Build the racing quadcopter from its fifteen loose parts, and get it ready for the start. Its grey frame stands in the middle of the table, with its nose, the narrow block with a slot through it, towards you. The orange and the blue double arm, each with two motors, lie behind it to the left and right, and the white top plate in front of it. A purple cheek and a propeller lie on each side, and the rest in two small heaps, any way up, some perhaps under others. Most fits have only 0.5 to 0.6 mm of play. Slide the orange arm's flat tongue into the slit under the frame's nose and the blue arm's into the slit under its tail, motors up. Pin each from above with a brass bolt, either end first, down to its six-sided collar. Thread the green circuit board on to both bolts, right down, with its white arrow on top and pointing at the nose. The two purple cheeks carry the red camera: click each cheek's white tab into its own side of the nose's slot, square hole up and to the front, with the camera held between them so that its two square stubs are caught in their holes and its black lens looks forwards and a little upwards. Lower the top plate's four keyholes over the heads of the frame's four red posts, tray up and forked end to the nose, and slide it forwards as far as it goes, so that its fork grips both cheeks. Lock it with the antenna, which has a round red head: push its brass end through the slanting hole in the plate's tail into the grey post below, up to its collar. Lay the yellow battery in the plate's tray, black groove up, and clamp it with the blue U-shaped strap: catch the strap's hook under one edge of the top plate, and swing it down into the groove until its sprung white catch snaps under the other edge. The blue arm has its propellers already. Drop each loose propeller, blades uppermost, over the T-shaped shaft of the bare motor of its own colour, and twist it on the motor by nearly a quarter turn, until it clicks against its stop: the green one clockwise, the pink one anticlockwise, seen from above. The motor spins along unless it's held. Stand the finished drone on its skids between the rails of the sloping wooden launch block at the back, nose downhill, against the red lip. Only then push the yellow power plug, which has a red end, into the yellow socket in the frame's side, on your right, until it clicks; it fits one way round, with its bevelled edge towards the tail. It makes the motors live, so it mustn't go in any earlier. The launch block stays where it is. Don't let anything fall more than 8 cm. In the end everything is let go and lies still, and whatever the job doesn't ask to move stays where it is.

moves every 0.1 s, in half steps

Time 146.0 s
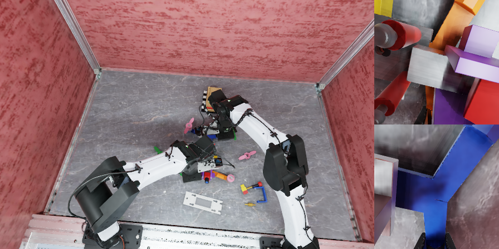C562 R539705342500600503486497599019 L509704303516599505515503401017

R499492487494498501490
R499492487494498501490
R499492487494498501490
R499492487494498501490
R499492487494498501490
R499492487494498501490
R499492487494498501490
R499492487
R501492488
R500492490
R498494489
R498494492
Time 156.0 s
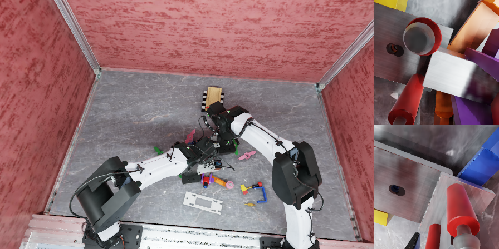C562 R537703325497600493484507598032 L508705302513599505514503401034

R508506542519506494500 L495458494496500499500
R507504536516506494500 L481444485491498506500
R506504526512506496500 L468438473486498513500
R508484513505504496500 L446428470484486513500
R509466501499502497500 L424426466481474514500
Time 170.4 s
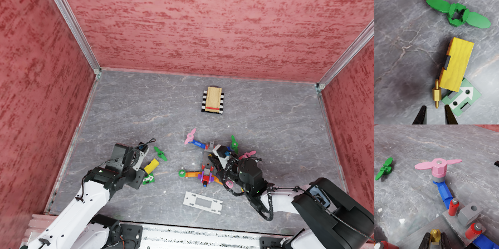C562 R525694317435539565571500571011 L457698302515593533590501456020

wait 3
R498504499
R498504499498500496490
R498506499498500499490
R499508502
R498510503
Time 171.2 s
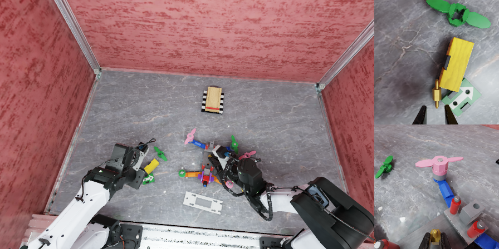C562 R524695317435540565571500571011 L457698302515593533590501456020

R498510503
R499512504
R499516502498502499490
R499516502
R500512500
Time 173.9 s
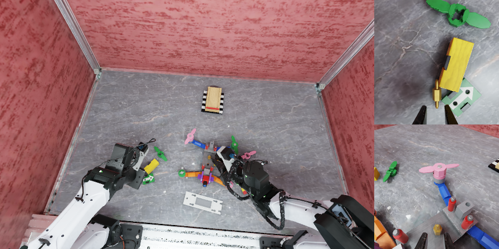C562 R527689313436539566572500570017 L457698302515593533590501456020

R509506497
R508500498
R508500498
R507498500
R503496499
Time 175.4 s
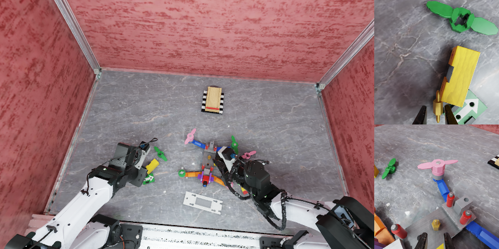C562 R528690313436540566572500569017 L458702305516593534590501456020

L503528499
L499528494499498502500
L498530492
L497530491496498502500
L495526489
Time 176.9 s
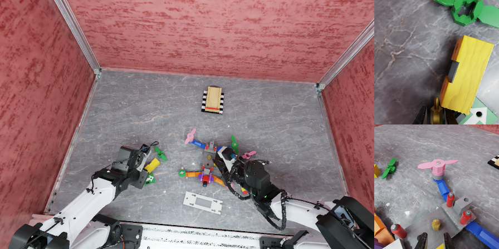C562 R528690313436540566572500569017 L458707304515593534590501457015

L499502497497500501481
L499500497499502502490
L499500497500502500490
L499500497498500499490
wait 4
L496484495497498501490
L494468491494498501490
L483448515498474499490
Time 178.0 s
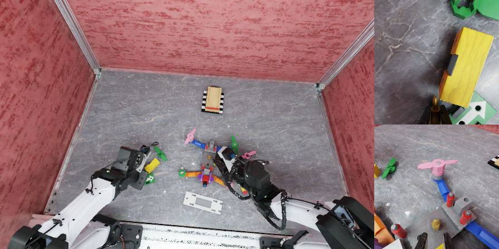C562 R528690313436540566572500569017 L457706303514594531591501457011

L471432548507452497490
L452442576511416498490
L436462585508390498490
L435486579503382499490
L441494578503382499490
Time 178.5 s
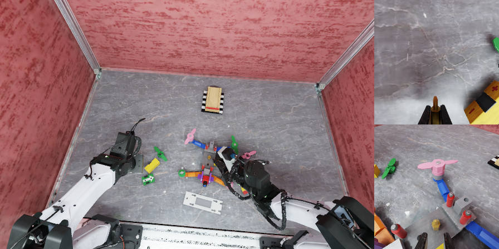C562 R528690313436540566572500569017 L450700314498594534600500506011

L449492584507396500490
L454490590510406502490
L455496593510426502490
L455500593510442502490
L458508568507460505490
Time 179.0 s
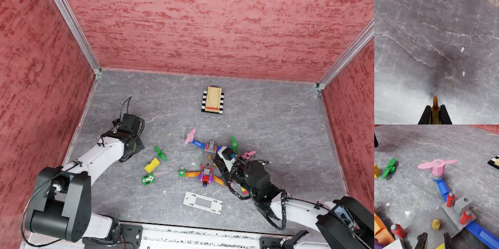C562 R528690313436540566572500569017 L444703329483594528586500551011

L464512548505474506490
L476504527505486506490
L484494520507492505490
L486486520508494506490
L488486521508494506490
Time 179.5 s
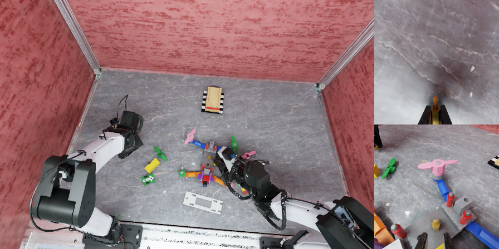C562 R528690313436540566572500569017 L441706331481595526582501557011

L488486521508494506490
L488486521508494506490
L490488518507496505490
L492492512
L495498504
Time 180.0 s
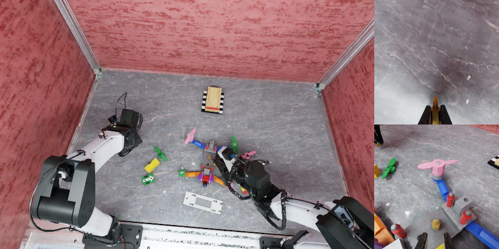C562 R528690313436540566572500569017 L440704334478593529581501559011

hold
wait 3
L503506499
L504512501502502501490
L506512499
L504516498502504501490
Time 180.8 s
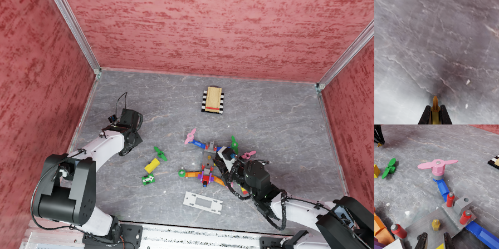C562 R528690313436540566572500569017 L440704335477592531581500559011

L503522492
L502522490
L503520485
L503514485
L503512485
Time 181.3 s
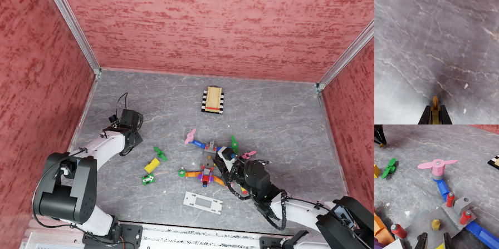C562 R528690313436540566572500569017 L440705336477592532581499559011

L501512484
L501512484
L500510486
L501506491
L502502497
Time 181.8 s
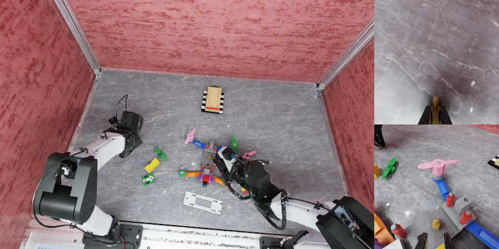C562 R528690313436540566572500569017 L440707334477592530581501559011

hold
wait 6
L501500498500500500518
L501500498500500500518
L501500498500500500515
hold
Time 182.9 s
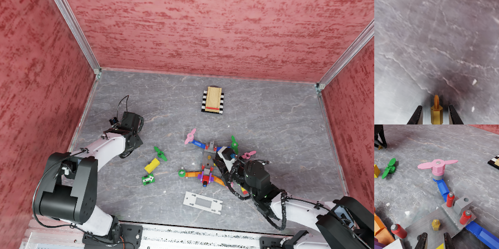C562 R528690313436540566572500569017 L440707334476592530581502558028

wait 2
L502482494500500500500
L503466485497500501500
L498436506509496504500
L490408532526490508500
L491410545545486519500
L490422542558486528500
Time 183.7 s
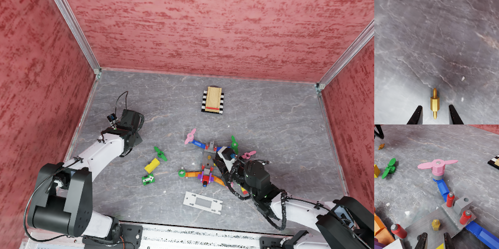C562 R528690313436540566572500569017 L440698335472588539581500559028

L495448521562486533500
L493466507562486533500
L493466510563486532500
L496458517567486530500
L500460514562488526500
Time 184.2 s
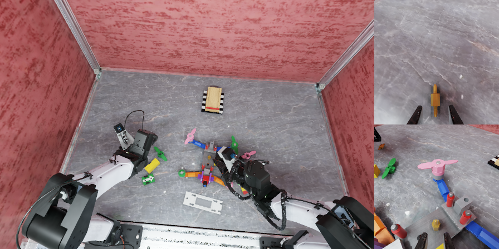C562 R528690313436540566572500569017 L442699331457567560582501558028

L501470506554488523500
L499486497538492519500
L500504490523494516500
L496502495515494510500
L495494504513494506500
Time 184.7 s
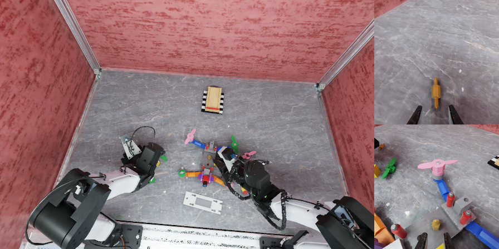C562 R528690313436540566572500569017 L444700328451554569582503557028

L492486509513492502500
L493486507510494502500
L492490504508494503500
L492492504508494503500
L493494503506494502500
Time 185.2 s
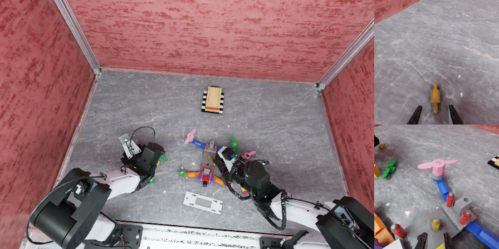C562 R528690313436540566572500569017 L444699329450551570581501558028

L496496502
hold
hold
hold
hold
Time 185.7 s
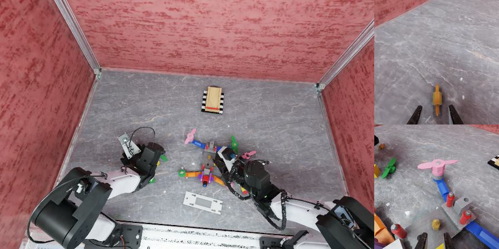C562 R528690313436540566572500569017 L443699329448549570580500560028

hold
L496508509
L493516517501502498500
L490522518
L490522515500502500500
L496516509
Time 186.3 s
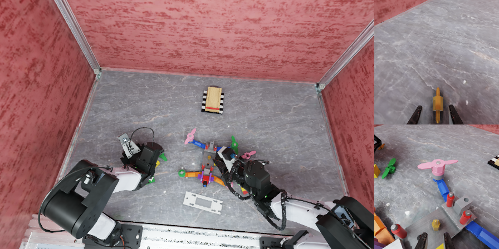C562 R528690313436540566572500569017 L441702331447548570580500561028

L500510507
L502504504
L500510507
L499516509498504496500
L498518510
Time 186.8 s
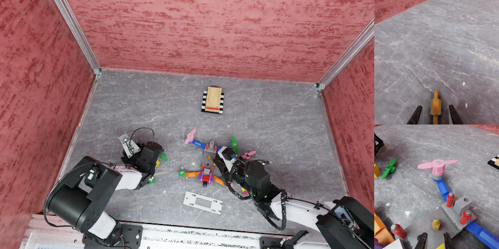C562 R528689313436540566572500569017 L441703332447548570580500561028

L497518508
L497518508
L497520505497504498500
L498518503496504499500
L501512503496504499500
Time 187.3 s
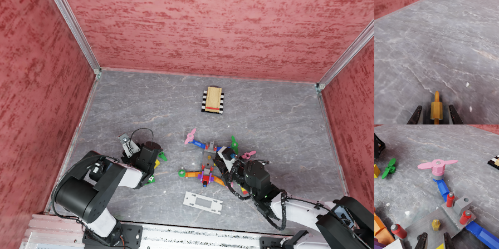C562 R528689313436540566572500569017 L440705333447548570579500561028

L502506501497504498500
L502504501497504498500
L502504501497504498500
L502506501497504498500
L502504501
hold
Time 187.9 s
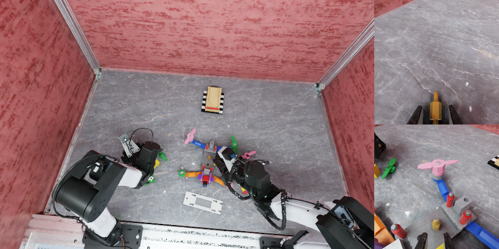C562 R528689313436540566572500569017 L440706333448549570580500560028

hold
hold
hold
L500500500500500500472
L500500500500500500472
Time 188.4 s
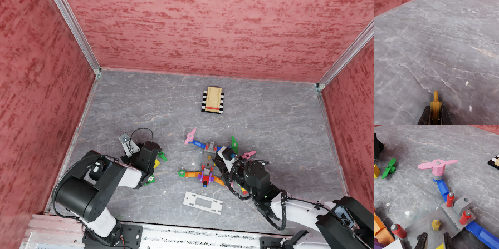C562 R528689313436540566572500569017 L440706333448549570580500559011

L500500500498500499489
L500500500500500500490
L500500500500500500490
L500500500500500500490
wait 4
R515502479495498494500 L497486493496500499490
R530502460491498489500 L493472485492498502490
R537510436480494479505 L499462477488496499490
R536528423473490469505 L505458472487492498490
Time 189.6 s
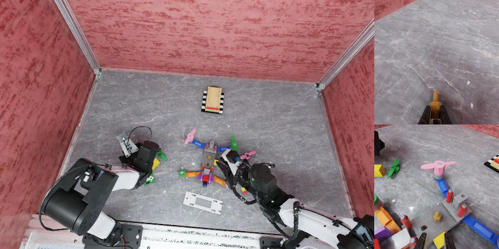C562 R532685309437541566572499570020 L440702331448552568580502560011

R533548418467488460507 L522468469483490493490
R530562414461486454500 L533478467480490491490
R525556418463484452506 L544486465477490484490
R520540429465482452500 L545490463476488481490
R516524435470482452507 L552488460473484476490
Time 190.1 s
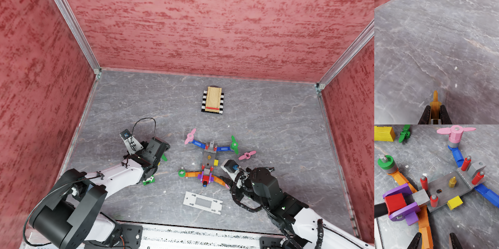C562 R535688297443562553565495576029 L448698328451563560578501563011

R516520435468480451505 L558488458471484472490
R519522430466478447508 L570488451463482465490
R522522430464478443506 L576496443455480459490
R521522427460476438509 L594496438445478450490
R525528422458474434506 L607496438439476443490
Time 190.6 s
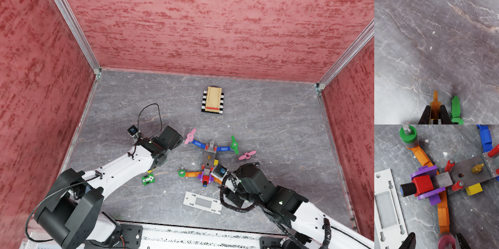C562 R533687288455582536553492585042 L465694324469585542571492570011

R525526418454474429509 L620488440435474436490
R526524413454472426507 L626484441433472432490
R493524422457472432508 L631480445431470428490
R466524433463472438505 L634478447430470425490
R447540444470474448500 L638478455430468425490
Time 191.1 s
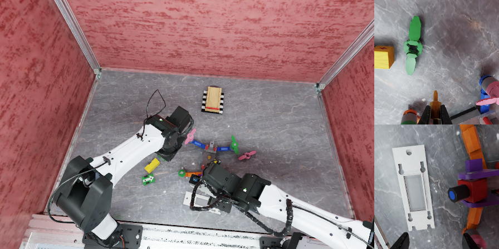C562 R524689279480597511533496594054 L491689320509599509556487582011

R444554451476478457500 L643476463435468426490
R470552469482490466500 L643486465441472437490
R492544487487500474500 L644496464449478447490
R533520481490510479500 L633506463462488464490
R560506466493514483500 L627512461472496473490
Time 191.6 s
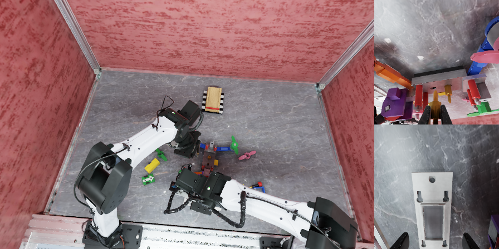C562 R514697276490599504527499596054 L514690316540590486541496591012

R614492465496532485500 L591516463481500485490
R658478469499548487500 L559520471484498491490
R682460490505570496500 L530514482488498496490
R686454505510584500500 L518508488490496498490
R681460513509592504500 L511506488490498500490
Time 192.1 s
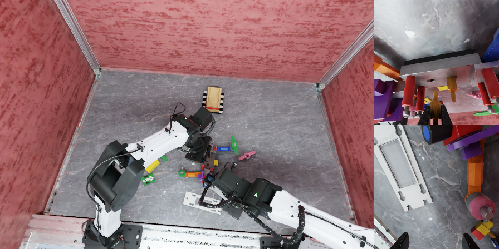C562 R541690277487598514560496580054 L523693313544588482542498591012

R674466516508594506500 L511504488490498500490
R663468525508588510500 L509504487490498500490
R655468530508582510500 L508504488490498500490
R646468538506572509500 L506502492493498500490
R637472541503564507500 L505498493
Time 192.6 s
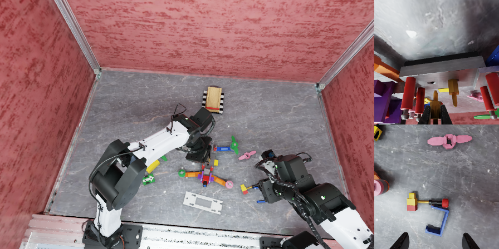C562 R573680290491592538596498528054 L524694313544587480541500591012

R610480542495548504500 L503496495
R576476548493532503500 L502496497
R528480544492510504500 L501498496
R494490533492498504500
R485496511492492504500
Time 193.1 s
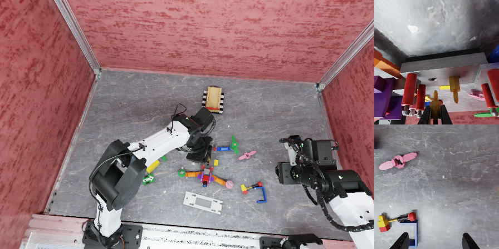C562 R586677300499592539600498506054 L524693312545587479541501591012

R486500500492494502500
R487498494493494503500
R488498492493494503500
R490498493493496503500
R490498493493496503500
R491500492492496502500
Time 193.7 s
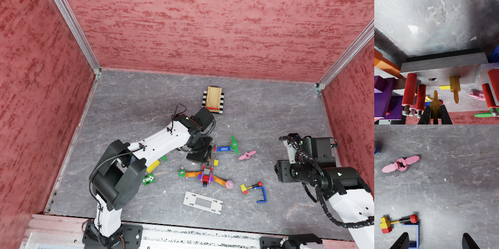C562 R585676301498592539600499507054 L524693312545587479541501591012

R494504488492496502500
R497506486493498500500
R500504490
R500502493
hold
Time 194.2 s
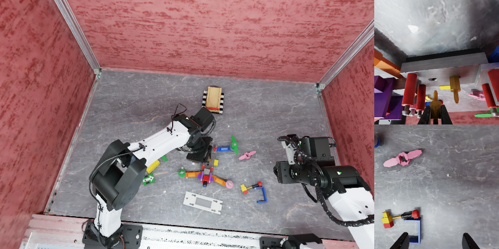C562 R584677300497593535600500509054 L524693312545587479541501591012

hold
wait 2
L498508499502502501490
L498514499
L497518498502504504490
L500516500503504502490
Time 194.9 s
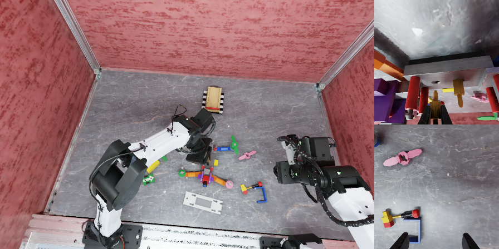C562 R584677299497594535600500509054 L524694311544587478541502591012

L501514503
L499514504
L498512506
L498512506
L498512506
L499510504
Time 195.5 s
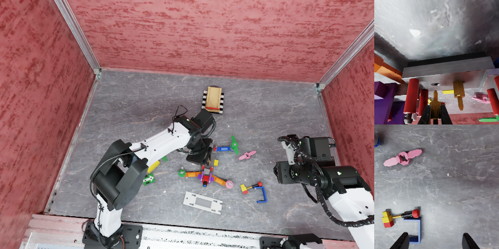C562 R584677299497593535600500509054 L524695311543587478542501591012

L498508503
hold
hold
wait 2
L498502503500498500490
L495504507500496500490
